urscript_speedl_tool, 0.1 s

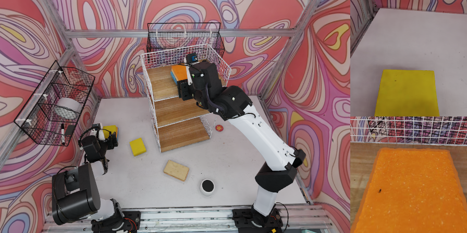R 42 429 506, -30 39 87, 95 0 33, 67. L -365 755 475, -14 38 91, 99 -1 16, 91. Camera 857, 0 78 62, 100 0 0

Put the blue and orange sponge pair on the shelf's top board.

speedl(in_tool([0.006, 0.003, -0.003, 0.00, 0.00, 0.00]), a=5) # right
rq_move(89) # right
speedl(in_tool([0.000, 0.000, 0.000, 0.00, 0.00, 0.00]), a=5) # left
rq_move(1) # left
